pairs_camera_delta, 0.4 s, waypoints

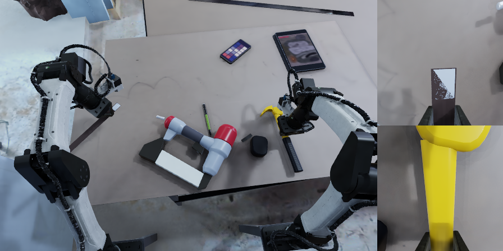R 374 28 801, 2 44 90, 99 -13 5, 23. L -287 -49 741, 22 32 92, 77 53 -36, 21. Camera 791, -2 -42 -91

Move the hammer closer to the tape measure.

R: position x=+0 y=+5 z=+12 rotation rx=+0.1 ry=+0.4 rz=-0.2 grip=-23 | L: position x=+0 y=+0 z=+0 grip=-21
